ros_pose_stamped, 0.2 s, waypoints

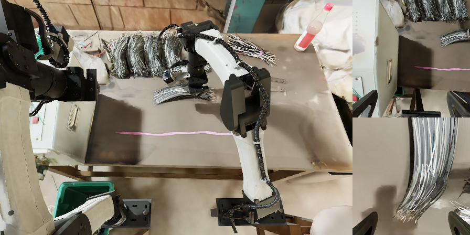R 437 -49 76, -2 -1 -100, 98 17 -2, 94. L 268 259 315, 46 1 -89, 1 -100 -1, 94. Camera -4 25 715, 43 -1 -90, -1 -100 0
right_pose: {position: {x: 0.4373, y: -0.0486, z: 0.0764}, orientation: {x: -0.642, y: -0.766, z: 0.010, w: 0.002}}
right_gripper: {position: 0.0940}
left_pose: {position: {x: 0.2676, y: 0.2595, z: 0.3154}, orientation: {x: -0.972, y: -0.002, z: -0.234, w: 0.007}}
left_gripper: {position: 0.0940}

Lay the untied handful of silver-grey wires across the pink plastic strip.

right_pose: {position: {x: 0.4381, y: -0.0460, z: 0.0767}, orientation: {x: -0.646, y: -0.763, z: 0.007, w: 0.000}}
